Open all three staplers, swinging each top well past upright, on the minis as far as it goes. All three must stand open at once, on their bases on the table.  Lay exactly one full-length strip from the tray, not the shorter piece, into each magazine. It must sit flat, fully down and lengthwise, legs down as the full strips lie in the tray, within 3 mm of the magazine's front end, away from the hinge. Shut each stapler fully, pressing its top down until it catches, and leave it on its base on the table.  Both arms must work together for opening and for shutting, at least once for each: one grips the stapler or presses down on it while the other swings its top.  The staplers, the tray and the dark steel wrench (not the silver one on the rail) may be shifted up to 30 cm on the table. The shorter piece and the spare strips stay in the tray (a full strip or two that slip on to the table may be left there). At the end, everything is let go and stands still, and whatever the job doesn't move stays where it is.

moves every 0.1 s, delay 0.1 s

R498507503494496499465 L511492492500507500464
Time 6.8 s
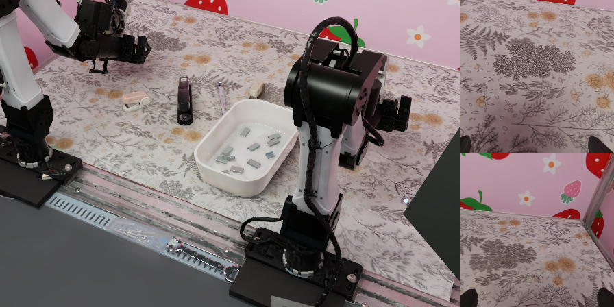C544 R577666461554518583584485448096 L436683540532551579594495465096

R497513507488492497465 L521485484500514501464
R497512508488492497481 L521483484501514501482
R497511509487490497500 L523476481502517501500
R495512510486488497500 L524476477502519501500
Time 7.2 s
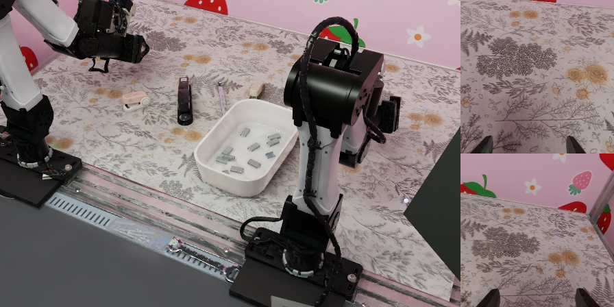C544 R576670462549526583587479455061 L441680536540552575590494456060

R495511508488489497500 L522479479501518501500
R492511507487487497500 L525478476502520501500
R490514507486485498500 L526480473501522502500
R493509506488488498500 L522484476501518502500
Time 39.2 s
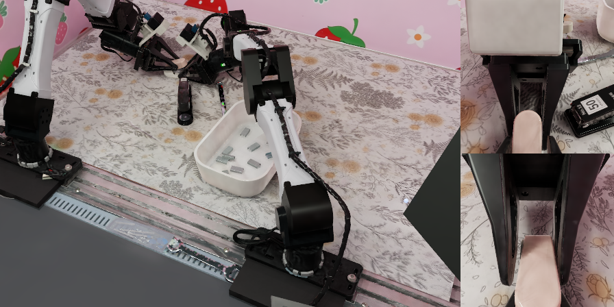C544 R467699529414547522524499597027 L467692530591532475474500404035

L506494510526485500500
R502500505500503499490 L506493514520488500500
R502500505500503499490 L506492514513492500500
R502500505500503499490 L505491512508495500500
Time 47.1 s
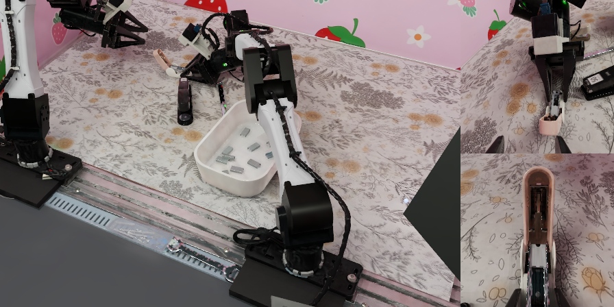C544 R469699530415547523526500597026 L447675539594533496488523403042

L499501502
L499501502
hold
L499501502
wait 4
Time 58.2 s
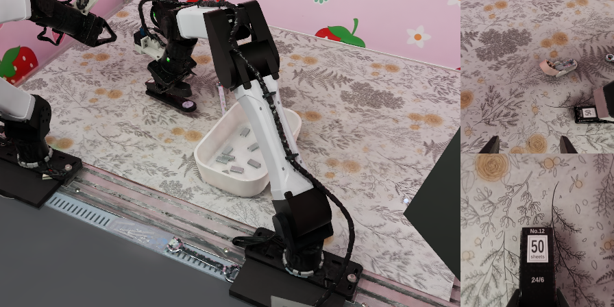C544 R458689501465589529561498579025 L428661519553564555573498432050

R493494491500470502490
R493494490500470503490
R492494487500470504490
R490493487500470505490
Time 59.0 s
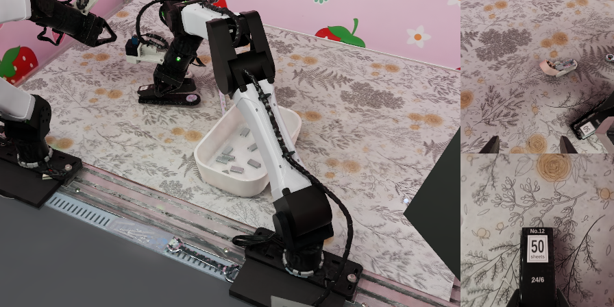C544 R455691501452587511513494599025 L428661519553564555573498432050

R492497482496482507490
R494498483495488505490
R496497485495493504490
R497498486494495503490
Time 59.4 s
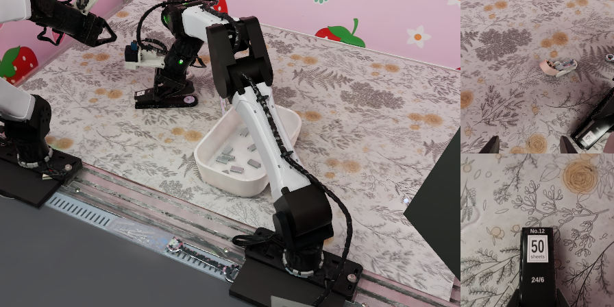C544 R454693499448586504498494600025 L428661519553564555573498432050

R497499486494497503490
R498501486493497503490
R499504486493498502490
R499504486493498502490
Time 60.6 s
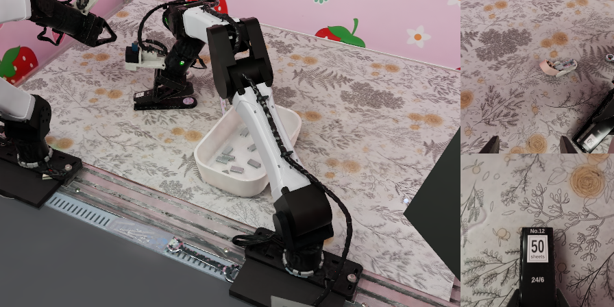C544 R453693498446584501495495600025 L428661519553564555573498432050

R500502490495500500518
R500502492496500500513
R500502497
hold
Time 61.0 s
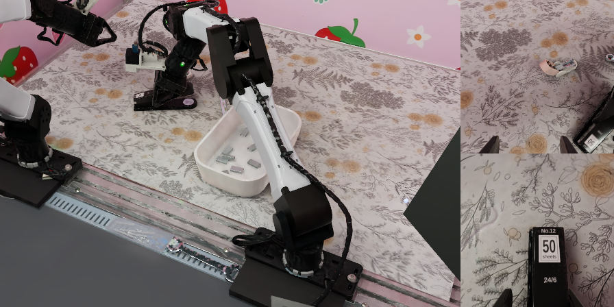C544 R453694496446584497494500600042 L428661519553564555573498432050

hold
hold
R500498502
R500497502
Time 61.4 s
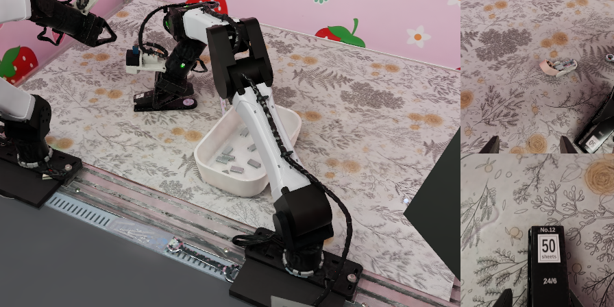C544 R453695495446584496495501600042 L428661519553564555573498432050

R500497502
R500497502
R500497502
R500498502
R500498502
R499498502
R499498502
R500498502
R500498502
R500498502
R500498502
R500498502
R500498502
R499498502
R500498502
R500498502
R500498502
R499498501
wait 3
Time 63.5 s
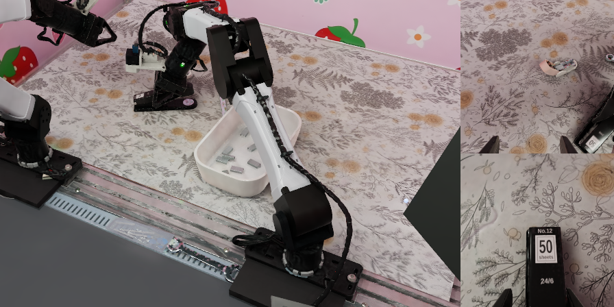C544 R453694496446584497495500600042 L428661519553564555573498432050

R500494501501500500500
R500487501502500501500
R499473500505500502500
R498460499507500504500
R503449498508497509500 L513506499500508500500
R506445498507495514500 L526512498500515500500
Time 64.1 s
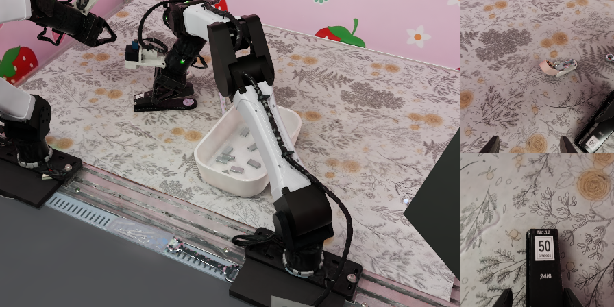C544 R453689496445583500495497600042 L428661518553564555573498432050

R519460499502495518500 L534516496501520500500
R533476501497497520500 L536514495503521499500
R537489501494498518500 L530508496505519498500
R537493500494498519500 L531507495506519497500
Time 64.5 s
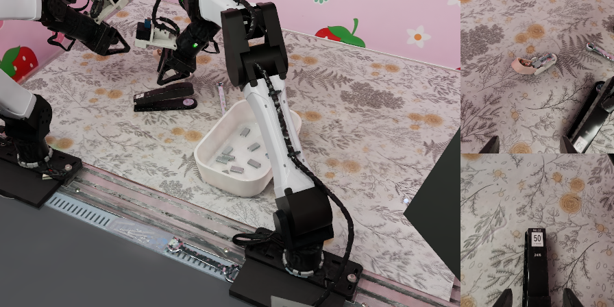C544 R460678497434575502495493600042 L438668516561567543561496421050

R533490498495498521500 L532508493506520497500
R525491494496497520500 L530508493505518497500
R520500495497497520517 L531509490505519496500
R518509498498497521517 L533511487506521495500
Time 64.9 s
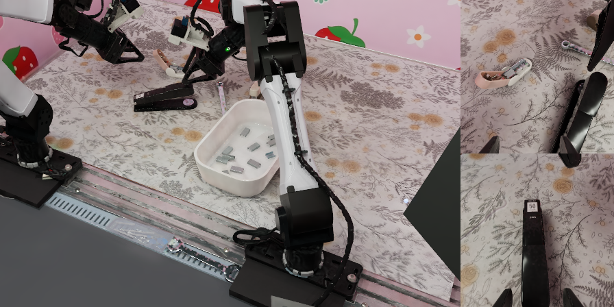C544 R473680499424565500498498600046 L447672513569565532546496411050

R510511496498497518509 L527508489505518496500
R504519496497496514500 L526508487505518496500
R498527494496496511500 L525506487505517495500
R495533493495496509500 L525508486505518495500
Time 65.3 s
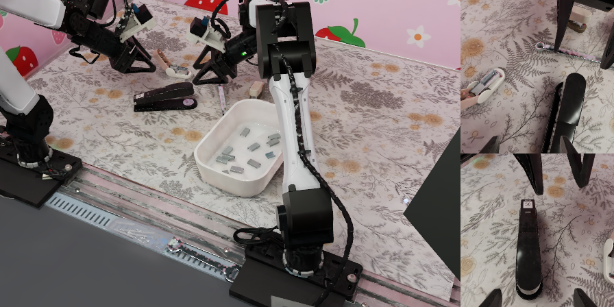C544 R478681501416555501498495600058 L455676509575563521530496405050

R495525492495497507500 L517505489504513496500
R496520492495497507500 L514503491504511496500
R496518491495497506500 L513501491504510496500
R497520491494498506500 L513504489503511497500
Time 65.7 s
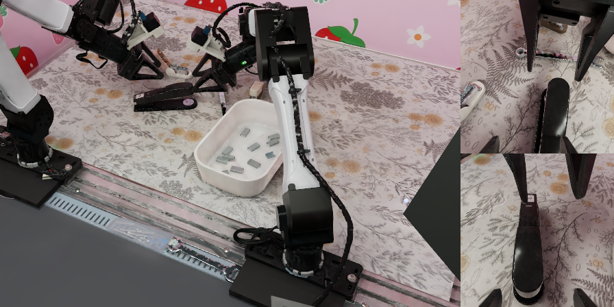C544 R478685501415552499496495600058 L460679505578561513518497402050

R497519492494498505500 L512505489502510497500
R498517492494498505500 L509504491502508497500
R498515491495498505500 L508503492502507497500
R498512492495499505500 L508503492501507498500
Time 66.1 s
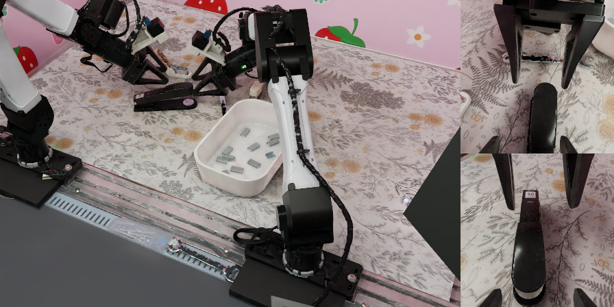C544 R477688500414552498495496600058 L463681502580560508511498401050

R498510492495499505500 L508503492501508498500
R498510492495499505500 L508503492501507498500
R498510491494499504500 L506500494502506498500
R499510492494499503500 L505499496502504498500
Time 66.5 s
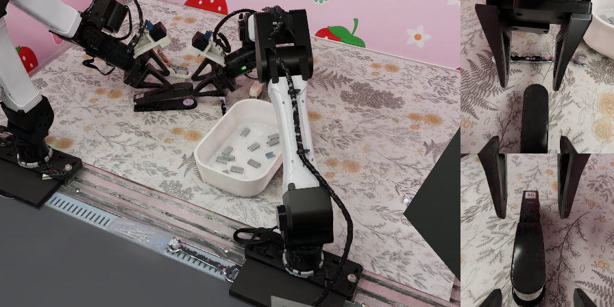C544 R477688500413550498495495600058 L464682500580559504507498400050

R500509493495499502500 L503499497501503498500
R500506495497500501500 L503499498501503498500
R501501497 L502500497500503498500
R501498499 L502500497500503499500
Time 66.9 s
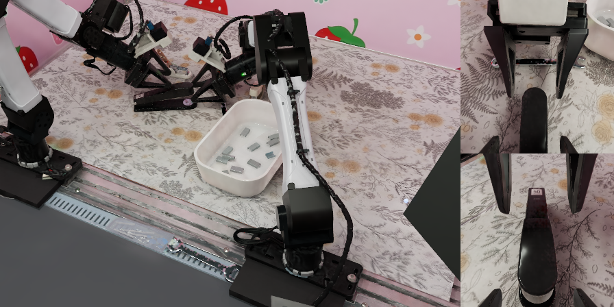C544 R477692498412548495494500600058 L465682500581558504505499400050

R501495502 L501501498
R501495503
R501495503
R501495503
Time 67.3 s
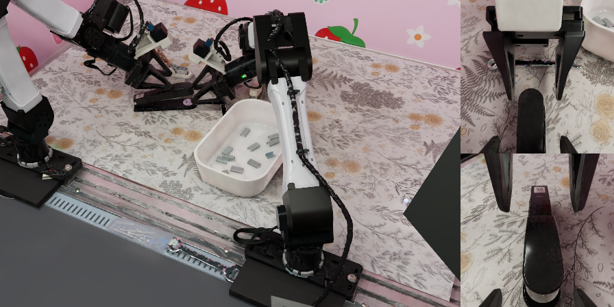C544 R477692498412548495494501600058 L465682499582558502503499400050

R500495503
R500495502
R500495502
R500495502
R500495502
R500495502
R500495502
R500495502
R500496502
R500496501
R500497501
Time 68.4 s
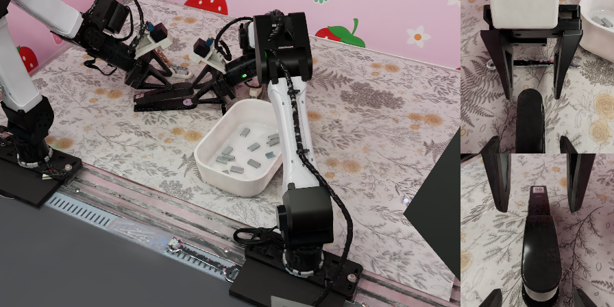C544 R477692498412548495495500600058 L465682499582558501503499400050

R500497501
hold
hold
hold
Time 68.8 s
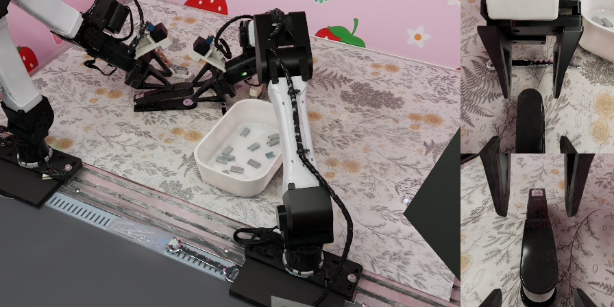C544 R477691499412548496495499600058 L465682499582558501503499400050

hold
R495508500 L503506501
R492513500499499500500 L505513501500499500500
R490516499 L505514502
R490519498 L504513503
R488523497 L502512502502497499500
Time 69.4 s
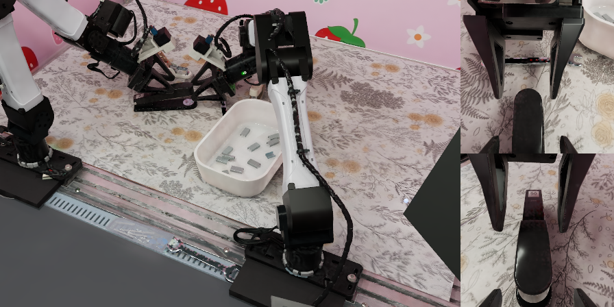C544 R477690500412547497496498600058 L467685499581558500502497400050

R487525495497498500500 L501513501502497499500
R488528493496498500500 L501513500501497500500
R489531492495499499500 L501511502502497500500
R490533492495499499500 L501510502502497500500
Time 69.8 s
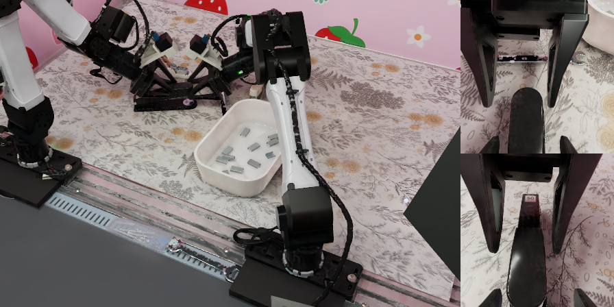C544 R474690501412547498495495600058 L468688499582557500502497400050

R490536491494499499500 L500511501501497500500
R492535490493498499500 L499509501501497500500
R494535489493498499500 L498506501501497500500
R495534489493499499500 L498504501501497500500
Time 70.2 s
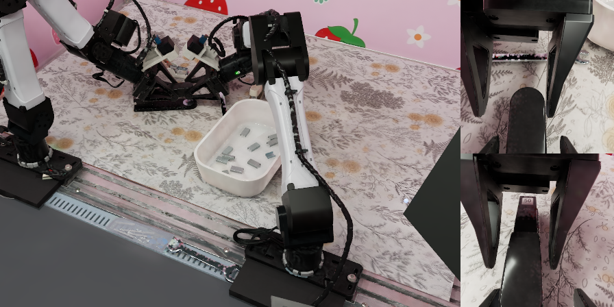C544 R473691501412547498495494600058 L468690499582557501502498400050

R495530490494499499500 L497504501501497501500
R496528490494499499500 L497504500
R496528490494499499500 L497505499
R496526490494499499500 L497503499
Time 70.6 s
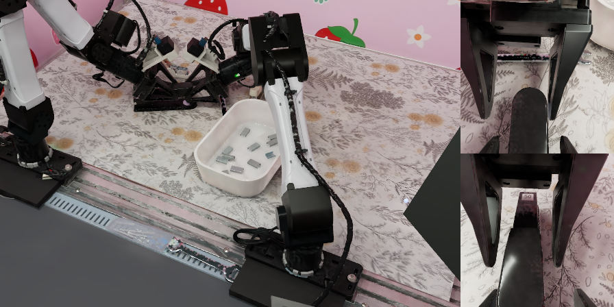C544 R473693501412547498495495600058 L468691499582557502504498400050

R497520492495499499500 L499501501
R499509496 L500499502
L500498501
hold
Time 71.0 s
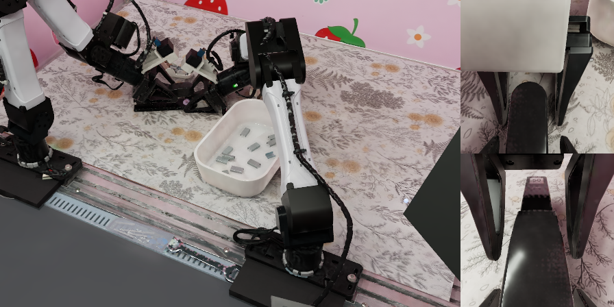C544 R472699499412547495494500600058 L468692500582558503505498400050

R503500501
R505500501
R505500501501500500460
R505500501501500500460
R503499501501500500461
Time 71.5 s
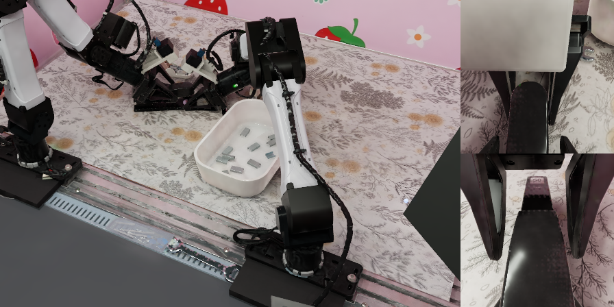C544 R472699498412547494494500600039 L468692500581558503505498400050

R503500501501500500463
R503500501501500500463
R503500500500500499463
R502501500
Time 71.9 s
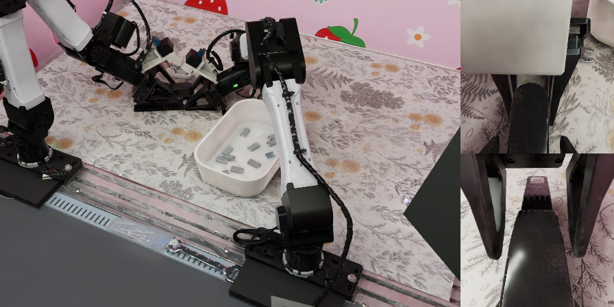C544 R472699498412547495494500600038 L468691500582558504505499400050

R502502500
R502502501 L500501500500501500474
R502502501 L500501500500500500474
R502502501 L500501500500500500486
R502502501
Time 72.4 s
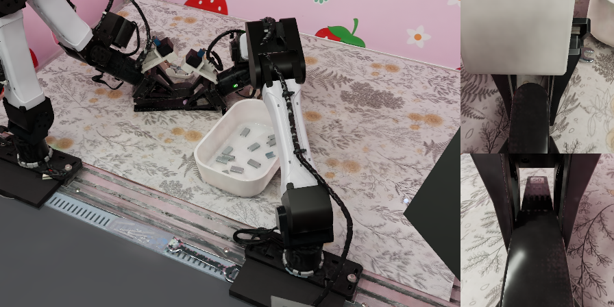C544 R472699498412547494494500600038 L468691500582558504505499400027

R502502501
R502502501
R502502501 L498493500
R502502501 L496486501
R502502501 L492476500
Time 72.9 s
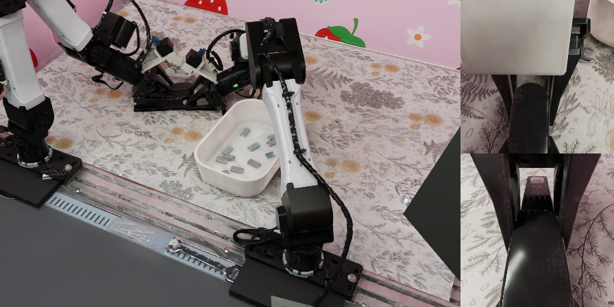C544 R471699498412547494493500600038 L467691499581558504506498400027

R503503502 L489467500
R506505504 L485462501
R509508505501502497490 L483462502502502498500
R506504504 L479468501
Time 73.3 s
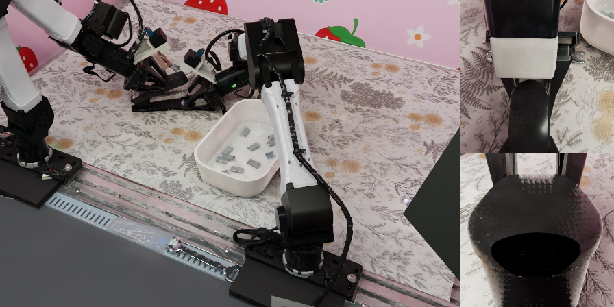C544 R471699498411546493492500600038 L463683499581558505507499400027

R502502502 L476473499
R502502502 L473477499
R502502501 L471479498
R502502501 L469482498
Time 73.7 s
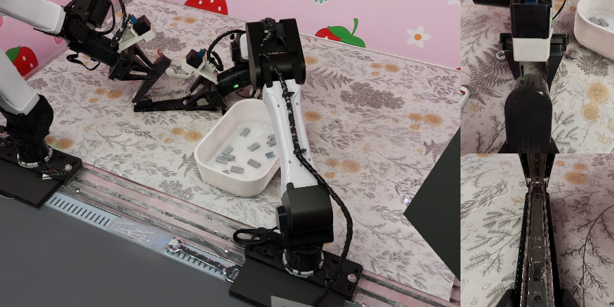C544 R472699498411546494493500600038 L456676499582557505506499400027

R501502501 L468485498
R501502501 L467489497
R501502500 L466492497
R501502500 L466496496
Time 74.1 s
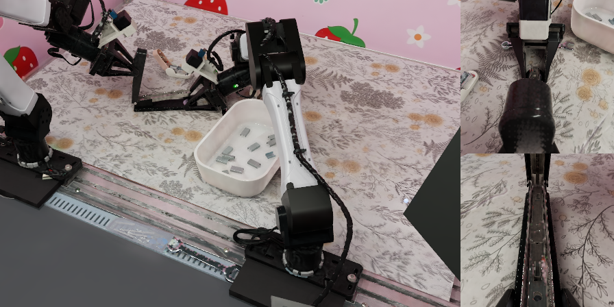C544 R472699498411546494493500600038 L445673499582557504507498400027

R501502500 L466499496501503501500
R501502500 L468504496501503501500
R501502500 L470507495501504500500
R501502500 L472511495502504500507
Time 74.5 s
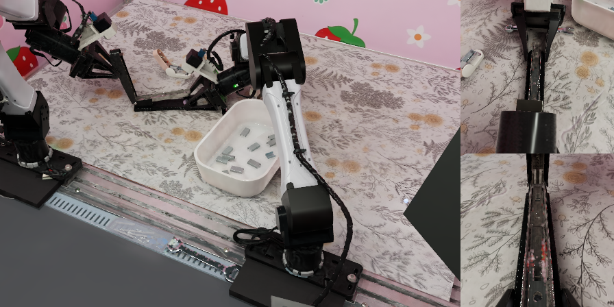C544 R472699499411546494493500600038 L434675498581558505508497400027

R501502500 L473513495502504500500
R501502500 L475517496502504500500
L476520496502504500500
L479524497503504501500
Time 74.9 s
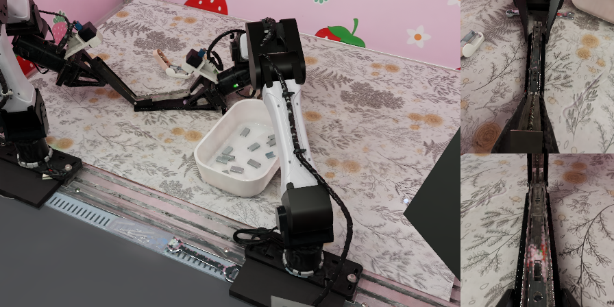C544 R472699499412546494493500600038 L426681498582557504507497400027

L483526497502503501500
L488520497502503502500
L491521497502503502500
L493521497502503502500
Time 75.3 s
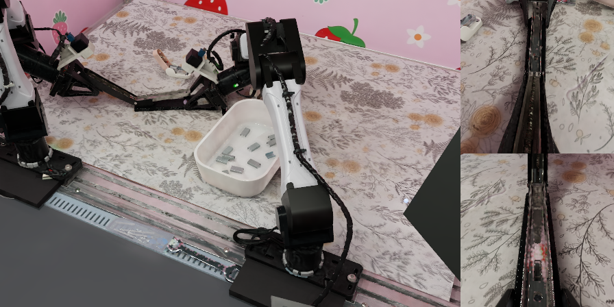C544 R472699499412547494493500600038 L422687498583556504507498400027

R500502499 L494523497501502502500
R499502498 L495520497501502503500
R498502498 L497514496500502502500
R498502497 L497513496500503502500
